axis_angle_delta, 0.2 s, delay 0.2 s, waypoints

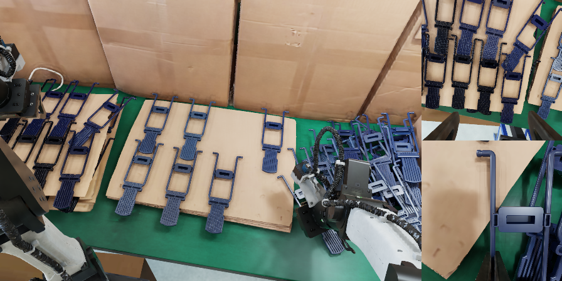R 237 -197 25, 40 24 -89, 55 -84 2, 5. L 261 422 230, 32 7 -94, 23 -97 1, 76. Camera -111 -32 728, 59 10 -80, 16 -99 0

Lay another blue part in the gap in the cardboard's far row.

right position: 0.2 0.1 6.5; rotation: 0.24 -0.91 0.33 0.6; gripper: 0.0
left position: 0.1 0.0 0.0; rotation: 0.34 0.94 0.00 0.5; gripper: 7.6
